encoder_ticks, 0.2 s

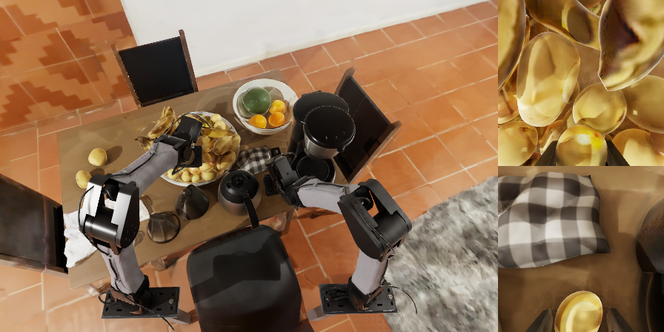R joints 34 106 55 -1 14 17, 380 -91 26, 62 14 -77, 22 -98 0, 48. L joints -20 108 80 -37 -13 -18, 433 199 79, 45 9 -89, 4 -100 -8, 36. Camera -103 4 934, 51 -1 -86, -2 -100 0
2440,3252,2676,2031,2210,2240,48,1823,3281,2957,1625,1898,1839,36

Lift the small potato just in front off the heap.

2440,3252,2676,2031,2210,2240,48,1823,3281,2958,1625,1898,1839,0
